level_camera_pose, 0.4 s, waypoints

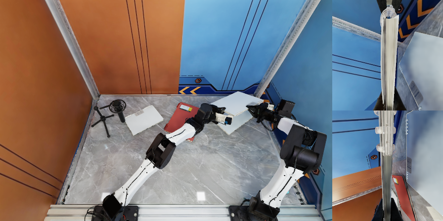R 471 738 622, -54 36 76, 10 93 -36, 9. L 332 754 622, 84 11 52, 11 92 -37, 9. Camera 890, 0 77 63, 100 0 0
R618685406446536576510593464009 L583689406584511552511592463009

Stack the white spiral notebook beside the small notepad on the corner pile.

R618694404446540574508590457004 L583698405584517552508590457005
